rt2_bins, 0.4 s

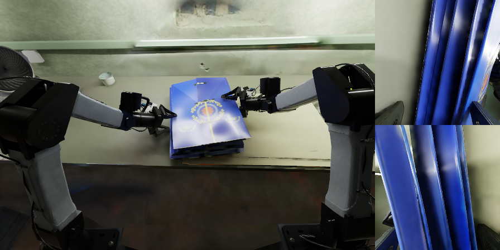R 494 -146 62, 35 88 -31, -10 -30 -95, 91. L 422 101 43, 35 -79 -51, 20 -47 86, 77. Camera -50 10 554, 66 3 -75, -1 -100 -5

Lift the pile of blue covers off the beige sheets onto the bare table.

0 128 128 128 128 128 128 0 123 129 132 104 117 127 7
